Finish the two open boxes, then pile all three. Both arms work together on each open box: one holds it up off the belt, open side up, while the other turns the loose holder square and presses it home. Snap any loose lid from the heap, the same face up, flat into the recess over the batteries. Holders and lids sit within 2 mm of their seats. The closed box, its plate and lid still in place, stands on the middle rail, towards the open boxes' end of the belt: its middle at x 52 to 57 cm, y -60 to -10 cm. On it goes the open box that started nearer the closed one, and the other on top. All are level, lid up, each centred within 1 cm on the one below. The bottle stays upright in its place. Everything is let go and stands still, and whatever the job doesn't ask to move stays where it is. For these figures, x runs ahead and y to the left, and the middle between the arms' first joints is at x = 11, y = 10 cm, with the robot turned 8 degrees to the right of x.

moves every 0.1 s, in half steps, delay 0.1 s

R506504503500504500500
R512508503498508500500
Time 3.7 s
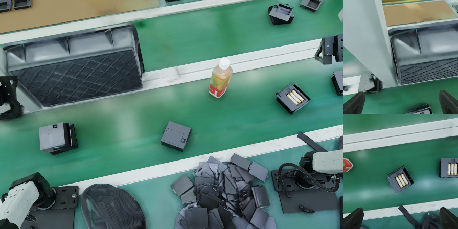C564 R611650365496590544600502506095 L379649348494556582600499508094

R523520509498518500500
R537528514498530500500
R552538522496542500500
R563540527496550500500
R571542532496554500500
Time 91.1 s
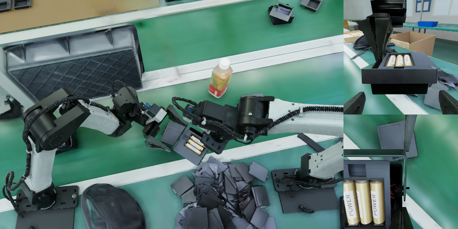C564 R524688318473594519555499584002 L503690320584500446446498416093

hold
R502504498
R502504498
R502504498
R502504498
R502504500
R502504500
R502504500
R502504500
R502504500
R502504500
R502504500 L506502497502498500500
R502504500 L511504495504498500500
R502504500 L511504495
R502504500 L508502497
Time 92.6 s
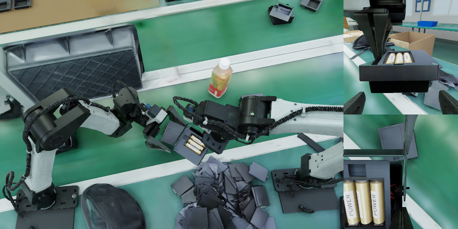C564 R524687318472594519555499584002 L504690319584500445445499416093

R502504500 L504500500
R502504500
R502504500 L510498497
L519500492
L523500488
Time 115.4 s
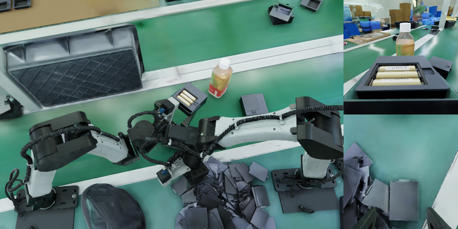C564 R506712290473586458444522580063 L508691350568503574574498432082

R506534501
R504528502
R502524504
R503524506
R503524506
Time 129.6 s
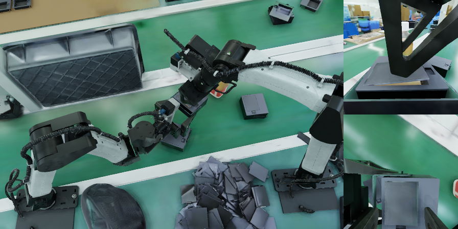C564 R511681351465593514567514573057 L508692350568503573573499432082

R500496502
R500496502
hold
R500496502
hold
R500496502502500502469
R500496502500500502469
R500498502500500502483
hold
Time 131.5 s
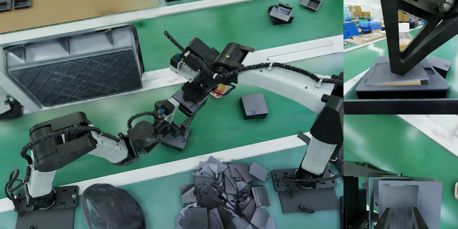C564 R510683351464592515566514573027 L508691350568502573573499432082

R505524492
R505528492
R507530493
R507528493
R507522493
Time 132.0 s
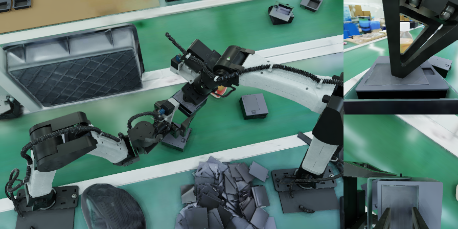C564 R510684352463591516566515573027 L508692350568503573573499432082

R507520493 L502496500
R507520493 L502496500
R505518492496502496500 L502496500
R505516492496502496500 L502494500
R505514492496502496500 L502492500
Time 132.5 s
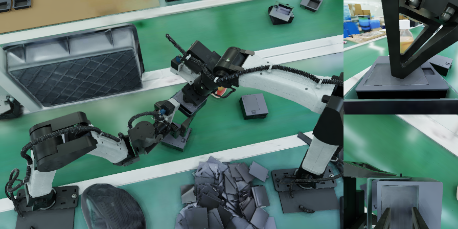C564 R510685352463591516566514573027 L508692350568504573573500432082

R505512492 L502490500
R505510492 L502488500
R505508492 L502488500
R505508492 L502488502
R505508492 L502488502
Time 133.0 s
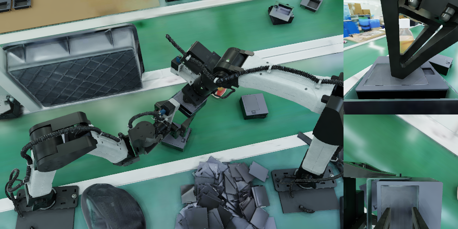C564 R510685352463591516567514573027 L508693350568505573573500432082

R507508495 L502488502
R505508494 L502490500
R505508494 L502490500
R504506496 L502488500
R502506496 L502488500
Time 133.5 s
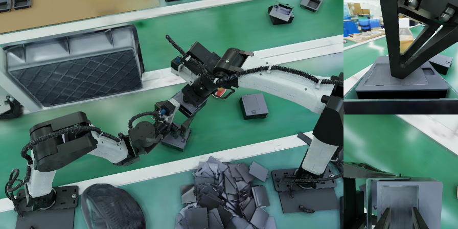C564 R511686351463592516567514572027 L508693349568505573573500432082

R502504496 L502486502
R502504496 L502486502
R502504496 L502486502
R502504496 L502488500
R502498496 L502488500
R502490496 L502488500
R502478496 L502488500
R502464498498496498500 L502488502
R504456500 L500490502
R506454505500494496500
R507466509500492496500 L498512504497498506490
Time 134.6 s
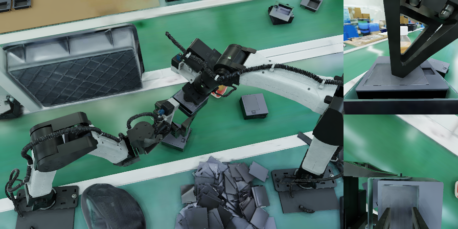C564 R511681351464592516567514573027 L509689349569498572572497431082

R507476513500490496500 L498524502495498512490
R504482517502490496500 L505534494493498513490
R500482520504488500500 L511536489493498513490
R496480522506488503500 L531540473495496513490
R493480523506488505500 L547544459495492512490
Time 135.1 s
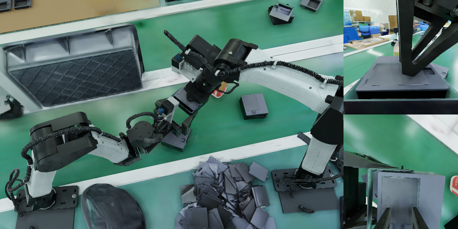C564 R513680349468594513564511576027 L509687349568497573573497432082

R489482525508488505540 L565548443495494512490
R483482528509488509540 L572548431497496512490
R476480532511490511538 L566548433497496514490
R474482531511492511529 L561546434496494516490
R473484531513492513521 L561546434496494518490
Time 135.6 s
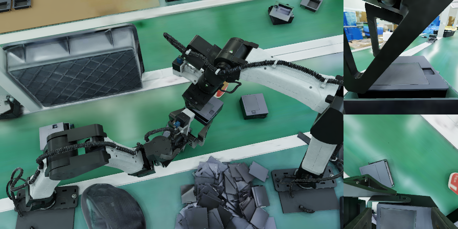C564 R516680348472595510560510580088 L522687338564494577576493436082

R471484531513492513506 L559550436496492522490
R469486529514490516500 L555568438495490530490
R465490524514490516500 L551584441494488538490
R463492524516490516500 L548592443494488540490
R460490520518488518500 L551590439496490542490
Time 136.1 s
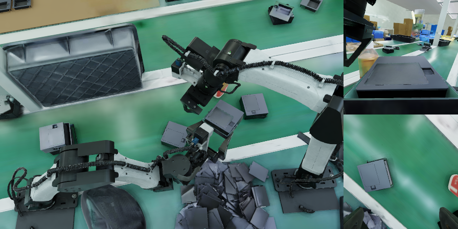C564 R516682348472596509557509582094 L534681326561489579577486438082

R454490515520488520500 L553590435496490542490
R454488513520488520500 L551590439496492542490
R449486509524486525500 L549594437497492544490
R443488506527486529500 L547596439497492544490
R438494493529484533500 L538600450497494544490
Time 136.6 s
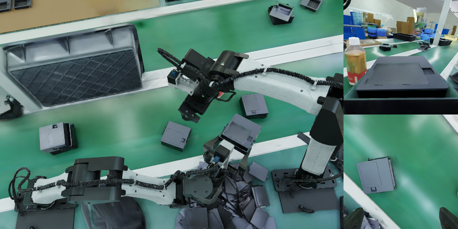C564 R514690344473596508551508586094 L545679314557492582580485442082

R429490486532484540500 L529600459499496544490
R423488486534486544500 L515598475499496542490
R419484489533488546500 L507596489502498540490
R421472502531492546500 L503592494502500538490
R424468512528496543500 L503590492502500538490
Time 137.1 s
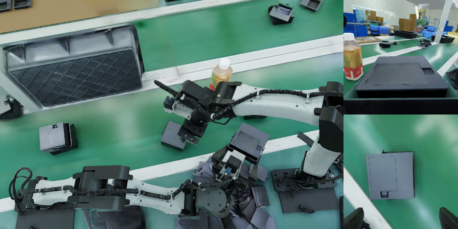C564 R510704331466594510539504592094 L549681309555495583582486445082

R430464519526500543500 L503588492502502538490
R433462521524500541500 L503588492502502538490
R438460519522502539500 L503582492502502534490
R439454526520502536500 L501566492501502530490
R443452528516504534500 L501544492502502522490
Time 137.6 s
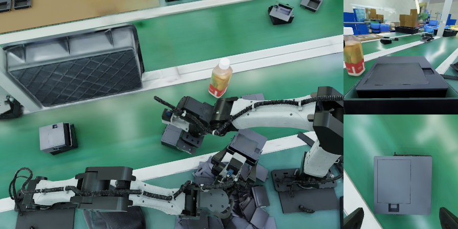C564 R507710328460591513535502594094 L550689309555500584583494445082

R448454531515504532500 L499524494500502516490
R453460529515504530500 L498512498501502510490
R455460527513504528500 L498508502499500506490
R455462527513504526500 L498502502
R453462529513504528500
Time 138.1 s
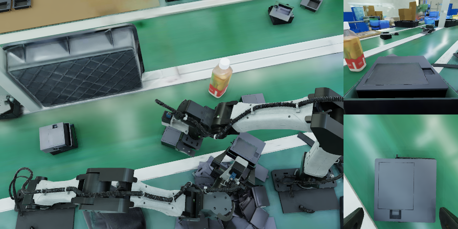C564 R506711328457589514535502594094 L550692308555503583583500445082

R455462529511504525500
R457462530512504523500 L498496502
R457458530512504523500 L500494502
R457458530512504523500 L500494502
R457458528512504523500 L500492502
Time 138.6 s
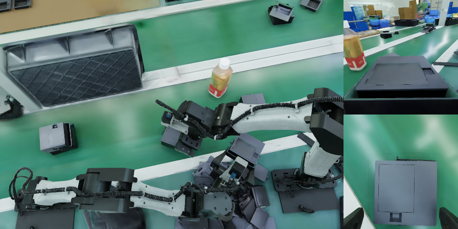C564 R505712328456588515535502594094 L550693308555504583583501445082

R459458528512504521500 L500492502
R463462526510504519500 L500492502
R467464523508504517500 L500492502
R472468517506504515500 L500492502
R479474512505502511500 L500492500
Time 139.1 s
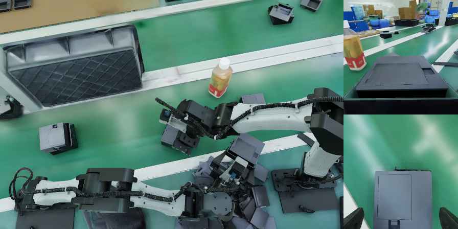C564 R502709330451585519536500593094 L550693308555504583583501445082

R487482507501502508500 L500492500
R494490503 L500492500
R500494500 L500494500
R500496500 L500494500
L500494500
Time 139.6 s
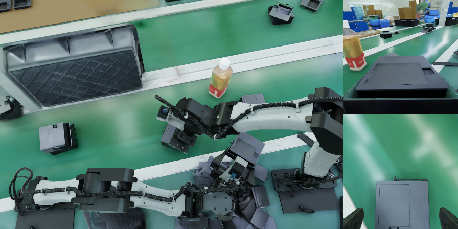C564 R500707332448583520537500593094 L550693308555504583583500445082

L500494500
L500494500
L500494500
L500494500
L500494500
L500494500
L500494500
L500494500
L500494500
L500494500
R502506500 L500496500
R502512500 L500496500
R502512500 L500496500
R500518500
R500524500
R500524500
R500526500
R502526500
R504528498
R504528498
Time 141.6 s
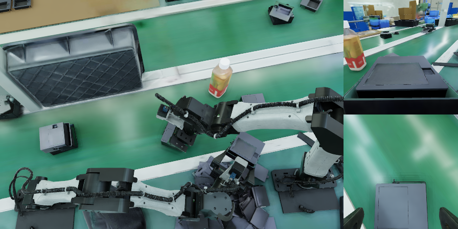C564 R499706332447582521537500593094 L550693308555504583583500445082

R504528498
R506528497
R506534497499498494500
R506536497499498494500
R504534498
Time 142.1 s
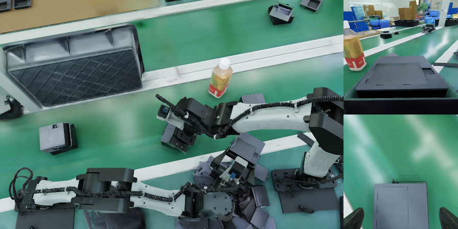C564 R499709332447582521537500593094 L550692308555504583583500445082

R502528498
R500520500
R500520500
R500522498
R500520498
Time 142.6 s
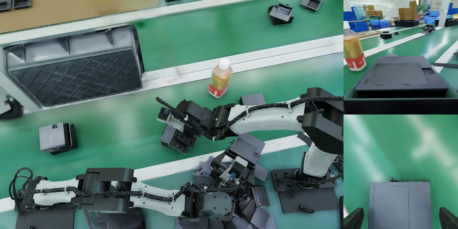C564 R499712332447582521537500593094 L550692308555504583583500445082

R502516498
R500512498
R502508498
R502510498
R502510496
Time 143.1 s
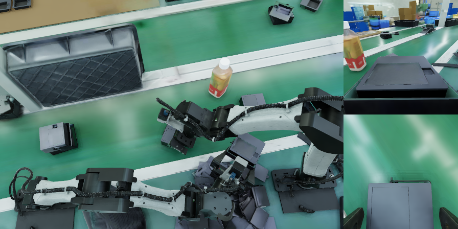C564 R499713332447582521537500593094 L550692308555504583583500445082

R502510496
R502508496
R502504498
hold
hold
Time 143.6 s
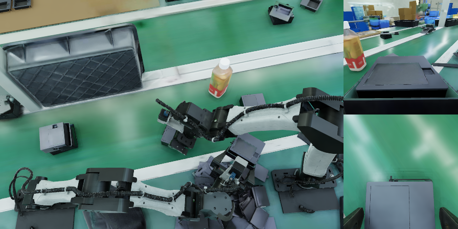C564 R500714332448583521537500593094 L550692308555504583583500445082

hold
R500500498500500500474
R500500498500500500474
R500500500500500500486
R500500500500500500489
R500500500500500500489
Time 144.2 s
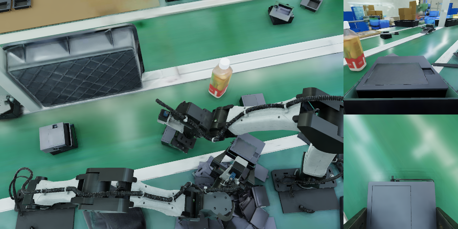C564 R500714332448583520537501593081 L550692308555504583583500445082

R500500500500500500489
R500494500
R500486500
R508466501
R514446501500502498490
R534416506498502496490
R551384510499504494490
R567354517498504496490
R572334522500504500490
R551370514
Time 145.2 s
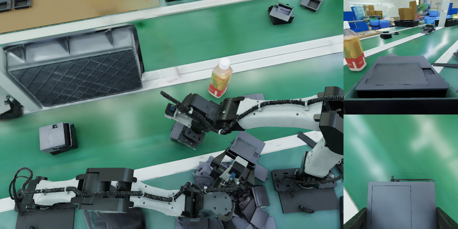C564 R510701334455587520540500592081 L550692308555504583583500445082

R567386511498500500490
R584396509496500496490
R605386519495502493490
R613368530498502500490
R602380527500500502490
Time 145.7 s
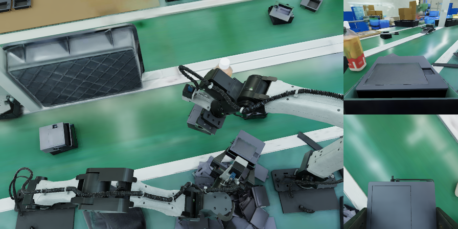C564 R526686341460589520544499590081 L550692308555504583583500445082

R595406518
R585426511496494500490
R558442500496494502490
R555442508500494504490
R559438514501494506490
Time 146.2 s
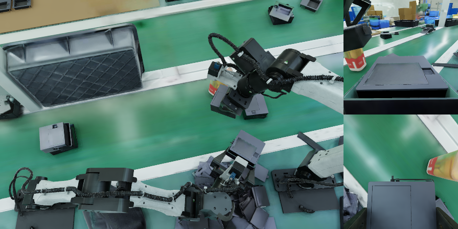C564 R541678347465592519547500588081 L550692308555504583583500445082

R570434524503496508490
R554436518505496509490
R549444515505494511490
R550450519505492511490
R561452531505494511490
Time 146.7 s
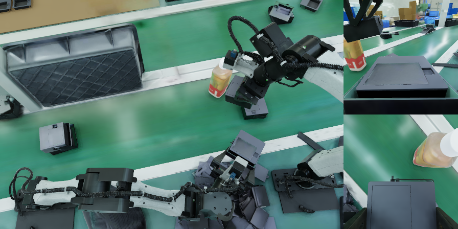C564 R554675355465592518549501587081 L550692308555504583583500445082

R544454523505494509490
R536462524505492511490
R533474530503492510490
R545484545501494510490
R532482536503494508490
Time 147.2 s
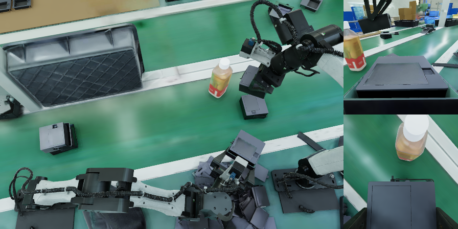C564 R564674363465591521551500586081 L550692308555504583583500445082

R524486535505492509490
R520486540505492511490
R526492557507494513490
R521486551507496511490
R514490554511494513490
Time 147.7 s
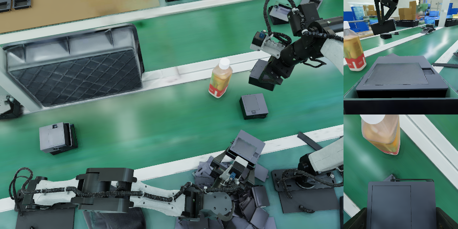C564 R574679373465592519553503585081 L550692308555504583583500445082

R509488561513494513490
R512496576512496515490
R509490563513498513490
R505494563513496513490
R501494566515496514490
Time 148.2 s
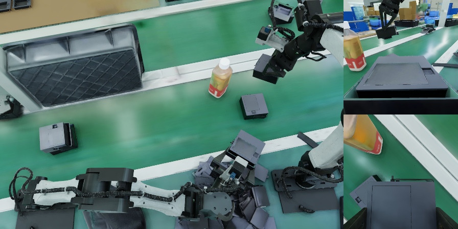C564 R580686384464591519553503584081 L550692308555504583583500445082

R504502579514496516490
R503496567513498513490
R501498566513498513490
R496498572515498514490
R497504584516498516490
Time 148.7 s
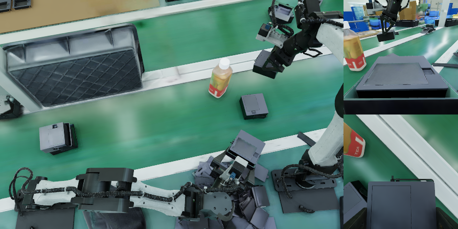C564 R583693395461590521554503584081 L550692308555504583583500445082

R497498568513498513490
R495502568513498513490
R490502571515498514490
R489508579514498516490
R492516574512500515490
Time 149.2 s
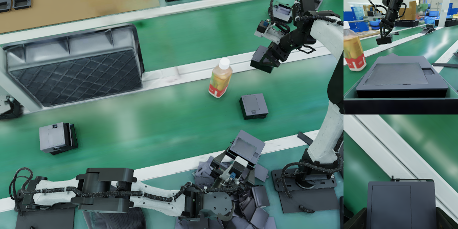C564 R584702407459588523555503584081 L550692308555504583583500445082

R491512563513500513490
R490502551513500513490
R487486543513498513490
R488482537513498513490
R489482531511498511490
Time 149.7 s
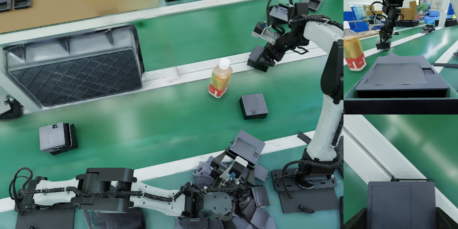C564 R585711413458587525555503583081 L550692308555504583583500445082

R489486525509498511490
R490488521509498511490
R488490519507498511490
R488492515507498511490
R489496511505498511490
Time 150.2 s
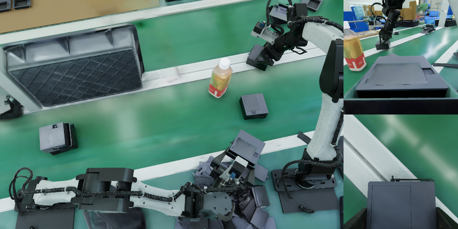C564 R585712415458586527555501583081 L550692308555504583583500445082

R489496507503498510490
R490498503501498510490
R490498501501498510490
R492498499499498508490
R492498499499498508490
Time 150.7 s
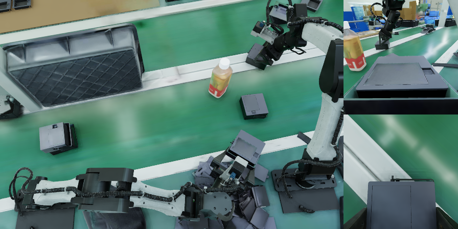C564 R584713417457585529555499584081 L550692308555504583583500445082

R492496499499500508490
R492498499499500508490
R492498497499500508490
R492496497497500506490
R494496497
